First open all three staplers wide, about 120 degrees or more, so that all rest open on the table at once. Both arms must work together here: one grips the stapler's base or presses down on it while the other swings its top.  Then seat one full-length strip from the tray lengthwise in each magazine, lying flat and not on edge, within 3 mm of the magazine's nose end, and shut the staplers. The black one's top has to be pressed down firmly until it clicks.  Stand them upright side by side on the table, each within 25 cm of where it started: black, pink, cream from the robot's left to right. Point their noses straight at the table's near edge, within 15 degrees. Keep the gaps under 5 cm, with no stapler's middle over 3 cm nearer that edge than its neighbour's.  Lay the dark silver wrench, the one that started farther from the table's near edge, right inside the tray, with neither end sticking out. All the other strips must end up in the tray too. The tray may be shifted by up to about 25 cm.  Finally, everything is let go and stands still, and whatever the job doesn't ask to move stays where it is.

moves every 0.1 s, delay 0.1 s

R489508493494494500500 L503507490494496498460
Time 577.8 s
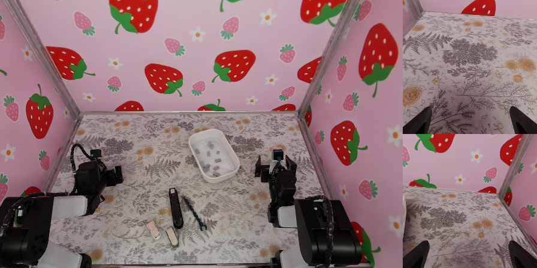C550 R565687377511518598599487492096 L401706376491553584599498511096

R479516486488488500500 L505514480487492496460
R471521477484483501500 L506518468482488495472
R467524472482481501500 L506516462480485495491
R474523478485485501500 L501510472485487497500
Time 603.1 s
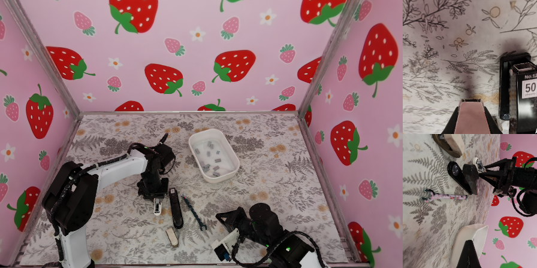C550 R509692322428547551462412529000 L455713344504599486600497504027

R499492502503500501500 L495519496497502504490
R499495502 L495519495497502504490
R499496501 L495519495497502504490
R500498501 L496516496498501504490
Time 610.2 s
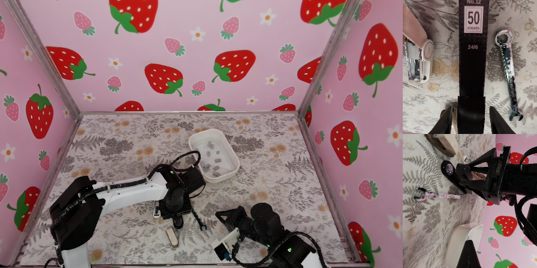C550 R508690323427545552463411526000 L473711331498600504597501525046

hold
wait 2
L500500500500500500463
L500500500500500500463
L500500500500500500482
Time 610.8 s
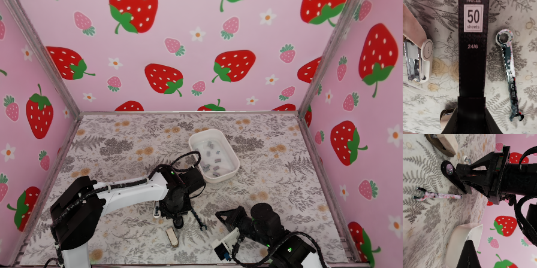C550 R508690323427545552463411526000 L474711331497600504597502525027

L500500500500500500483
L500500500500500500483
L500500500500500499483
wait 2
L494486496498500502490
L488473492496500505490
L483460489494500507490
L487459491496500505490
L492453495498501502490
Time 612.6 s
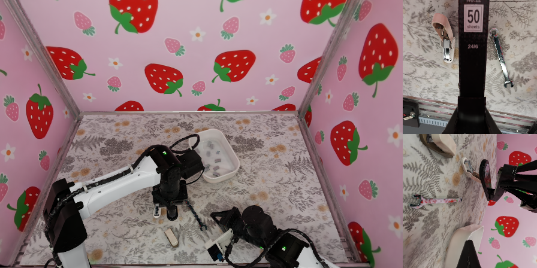C550 R504690323430546555464411528000 L470687331495600502599505515026

R464481508502516508500 L456476499502512496490
R464485506501515506500 L456483500502511497490
R465488505501514505500 L461486504504511495490
R465492502500511503500 L464488508506510494490
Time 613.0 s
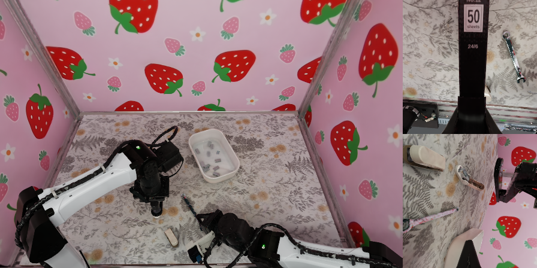C550 R490690321436548560464412532000 L455682332497600503600503506026

R476493503500509504500 L477489508506508493490
R475495502500509502500 L483498509507505493490
R472498500500508500500 L486509510507503493490
R465502496499507498500 L484517511507501493490
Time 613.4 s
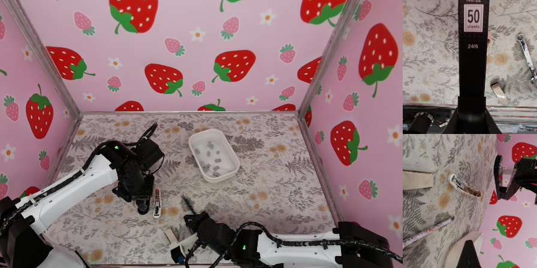C550 R481690320438549562466413534000 L447683333499600505600501502026

R463502496499508498500 L490522512508500493490
R465502498499509498500 L501525513509501492490
R466503498499509497500 L508529514509501492490
R468507498500508498500 L507529510506501494490
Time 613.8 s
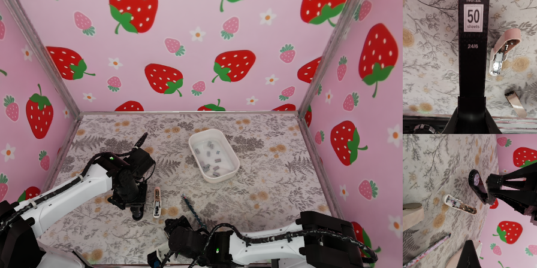C550 R466690317441550563466414537000 L440695332498600505600501502026

R469510498500507500500 L505529506504501495490
R469512498500506501500 L502530501501501497490
R477509500500505501500 L502523502
R478514500501504503500 L503513503501500497490
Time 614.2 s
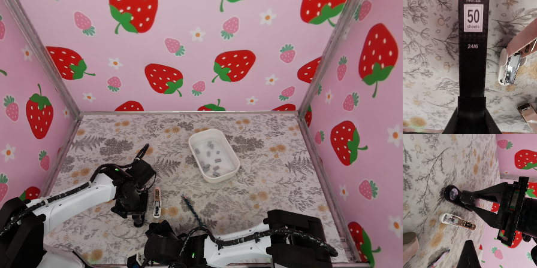C550 R454692315443551565467414539000 L439707330498600504600502501026

R479522500501503505500 L505504506502499497490
R480527499502502504500 L505501506502499497490
R489529502501501500500 L504500505501499497490
R495522505501501499500 L503499504
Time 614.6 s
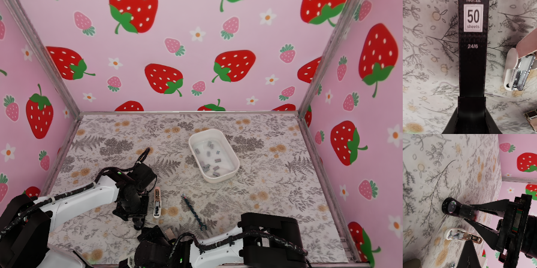C550 R448700314443551565468414540000 L439710330497600503600503501026

R499518506501501499500 L503498503
R501519506501501497500 L503499503
R503521505501501495500 L502499503
R505520506501501495500 L502499503
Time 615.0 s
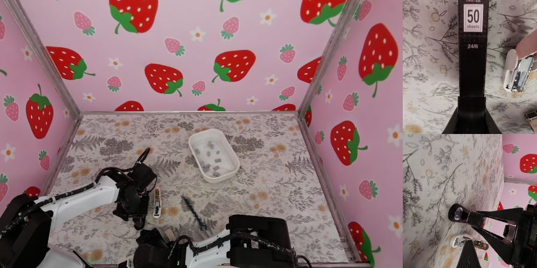C550 R446705314443551565468414540000 L439711330498600504600502501026

R505517506501501495500 L502498502
R504515508501501496500 L502499502
R503515509501501496500 L502499501
R501515510501501496500 L502500501
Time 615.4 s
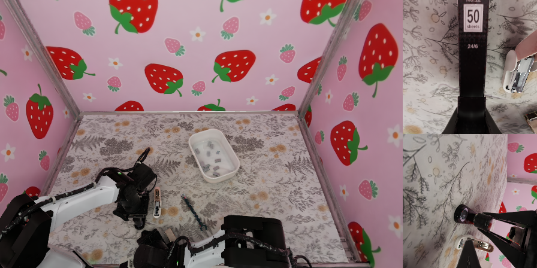C550 R446708314444552565467414540000 L439711330498600504600502501026

R501514509501500496500
R500510507501500497500
R501507505
R501506504
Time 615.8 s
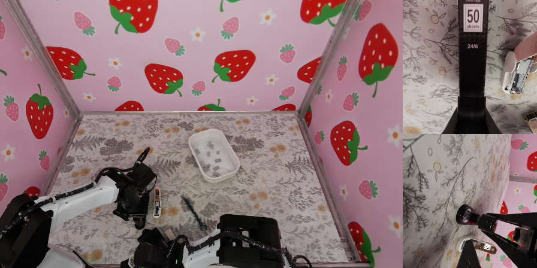C550 R446710316445552566466415540000 L439711330499600504600501501026

R502507504
R502507503
R502507503
R501505501
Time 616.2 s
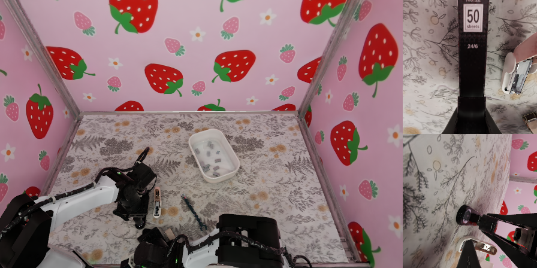C550 R446710317446552566466415539000 L439711331499600504600501502026

R501502501
hold
hold
hold
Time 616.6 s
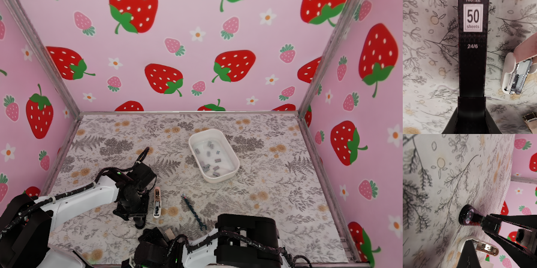C550 R447711317446553566464415539000 L439711331499600504600501502026

hold
R490506499
R482511498
R479513497
R485510500500500501500
R490506504500501503500
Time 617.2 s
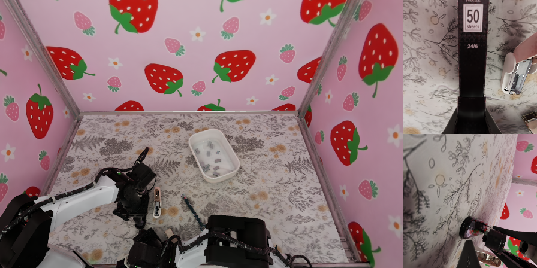C550 R442715317447553566464415539000 L439711331499600504600501502026

R494506503
R496509501500500502500
R499510501
R500507501
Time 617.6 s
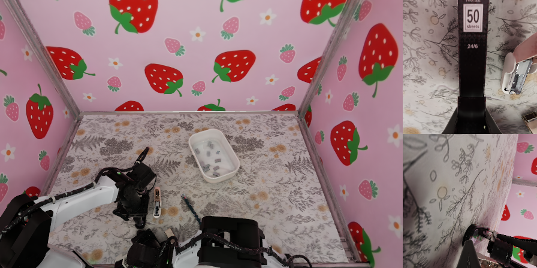C550 R440718318446552566466415539000 L439711331499600504600501502026

R501507500500500499500
R502508499
R503511499
R503512499
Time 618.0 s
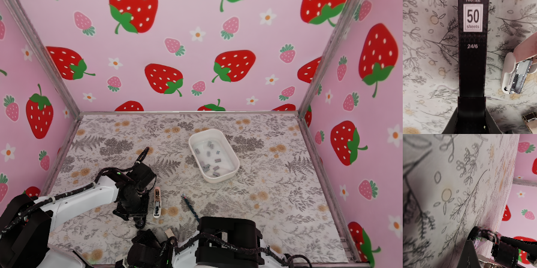C550 R440719318446552566466415539000 L439711331499600504600500502026

R503509499
R503506499
R504505499
R504505499
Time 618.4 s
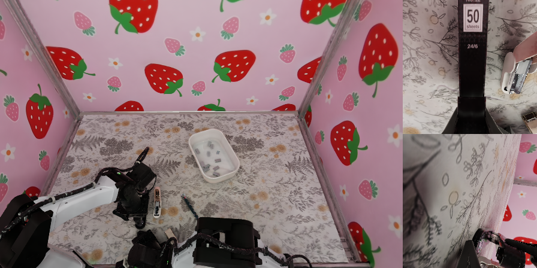C550 R439720318445552566466414539000 L439711331500600504600500502026

R504506499
R505506499
R505505499
R505505499
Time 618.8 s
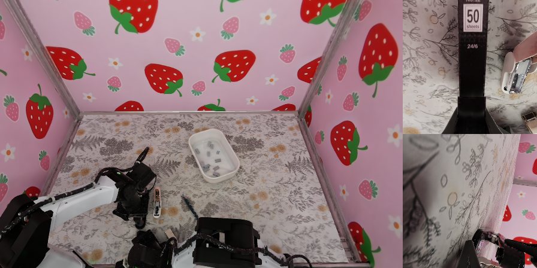C550 R439720318445551566466414539000 L439711331500600504600500502026

R505505499
R505506499499500497500
R505506499499500497500
R505506499499500497500 L498497495493501501490
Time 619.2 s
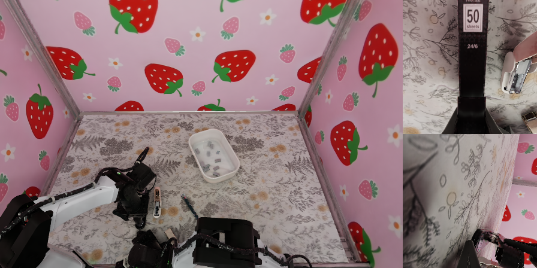C550 R439720318445551566467414539000 L439711330500600504600500502026

R504506499499500497500 L496494490486502502490
R504506499499500497500 L497491493483502501490
R504506499499500497500 L499491496483502501490
R504505499499500497500 L500492499484501501490
R504505499499500497500 L500493501484501501490
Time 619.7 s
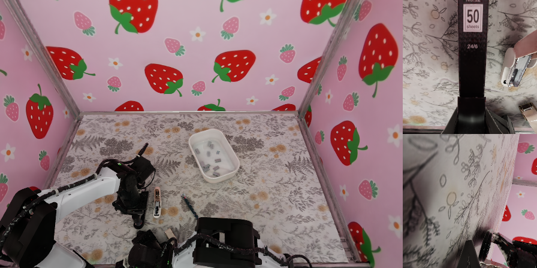C550 R439720318445551566467414539000 L439708331500600492600501501026

R504505499499500497500 L501495502487501500490
R504505499499500497500 L501498502489501500490
R504505499499500497500 L501500503491501500490
R504505499499500497500 L502500504492500500490
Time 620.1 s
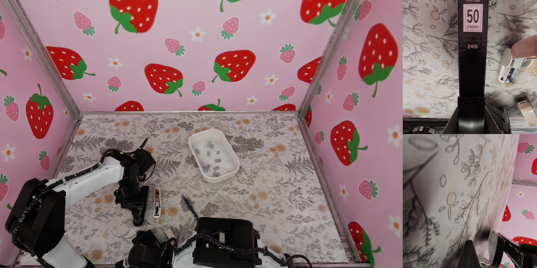C550 R439720318445551566467414539000 L439705332500598483600501502026

R504505499499500497500 L502502502493500500490
R504505499499500497500 L501504501495501500490
R504505499499500497500 L501505500496501500490
R504505499499500497500 L501505500497501500490
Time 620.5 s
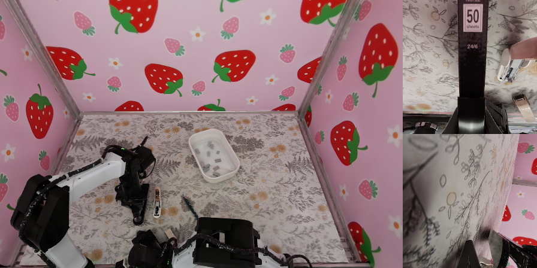C550 R439720318445551566467414539000 L439704333500598479600501502026

R504505499499500497500 L501505500497501500490
R504505500499501497500 L501505500497500500490
R504505500499500497500 L501505500497500500490
R504505500499500497500 L501505500
